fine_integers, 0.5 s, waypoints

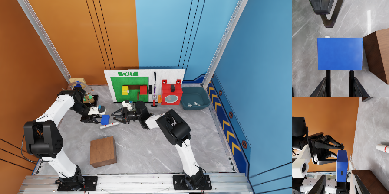R 338 133 148, -1 100 -7, 2 -7 -100, 45. L 321 237 143, -1 -44 -90, -100 1 1, 43. Camera -123 -69 888, 64 0 -77, -1 -100 -1
33840,13329,14803,-16399,-206,-114,4486,32099,23661,14262,19524,-19692,4495,4272

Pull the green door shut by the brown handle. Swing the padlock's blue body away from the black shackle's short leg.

33952,17592,13933,-16439,103,-124,4468,32023,23659,14169,19519,-19673,4463,3632
